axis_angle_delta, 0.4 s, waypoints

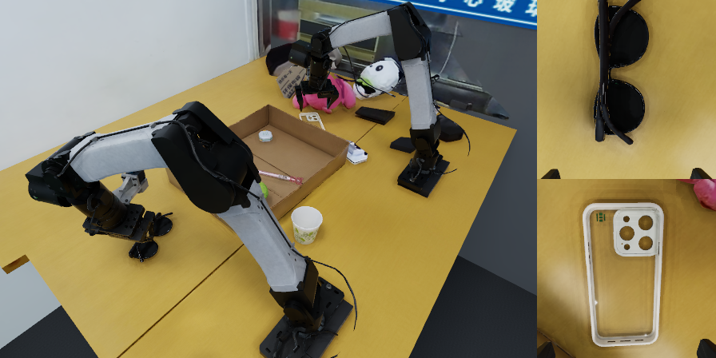R 401 -314 90, 11 -17 -98, -70 -72 4, 94. L 380 424 98, 14 -28 -95, -89 -46 1, 81. Camera -134 586 651, 48 -58 -66, -77 -64 1

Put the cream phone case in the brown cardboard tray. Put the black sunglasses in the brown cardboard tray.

right position: 0.2 -0.1 1.3; rotation: 0.55 -0.83 0.10 2.4; gripper: 9.4
left position: 0.5 -0.6 0.1; rotation: -0.90 -0.33 -0.28 3.3; gripper: 8.2
